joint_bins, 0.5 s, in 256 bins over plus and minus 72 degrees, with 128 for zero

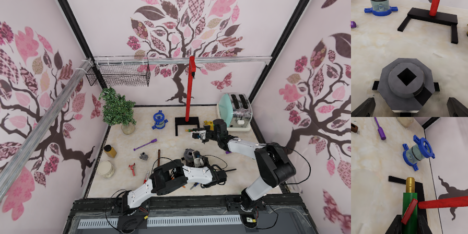R joints 23 95 47 18 -28 -67, 381 -68 146, 54 72 -43, 69 -10 72, 17. L joints -77 131 90 -55 -63 -100, 235 -53 54, 86 25 -44, 29 -95 3, 87. Camera -127 63 894, 65 -1 -76, -3 -100 -1

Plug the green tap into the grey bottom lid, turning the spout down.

128 128 128 128 128 128 0 128 128 128 127 128 127 254
